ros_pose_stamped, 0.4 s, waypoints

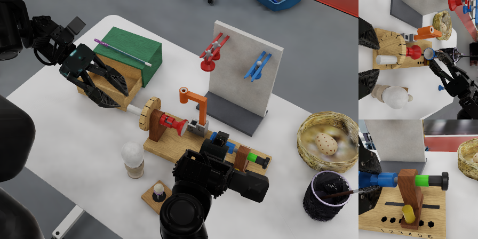R 524 -82 99, 72 21 -66, -66 -10 -74, 19. L 468 184 137, 11 -84 -53, -99 -14 1, 35. Camera 18 -325 967, 47 34 -81, 59 -81 0
right_pose: {position: {x: 0.5237, y: -0.0816, z: 0.0992}, orientation: {x: -0.706, y: 0.578, z: -0.229, w: 0.339}}
right_gripper: {position: 0.0186}
left_pose: {position: {x: 0.4679, y: 0.1838, z: 0.1372}, orientation: {x: 0.662, y: -0.572, z: 0.363, w: 0.320}}
left_gripper: {position: 0.0352}

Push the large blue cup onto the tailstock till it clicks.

right_pose: {position: {x: 0.5223, y: -0.0686, z: 0.0993}, orientation: {x: -0.707, y: 0.578, z: -0.228, w: 0.339}}
right_gripper: {position: 0.0058}
left_pose: {position: {x: 0.4680, y: 0.1836, z: 0.1373}, orientation: {x: 0.663, y: -0.572, z: 0.363, w: 0.320}}
left_gripper: {position: 0.0360}
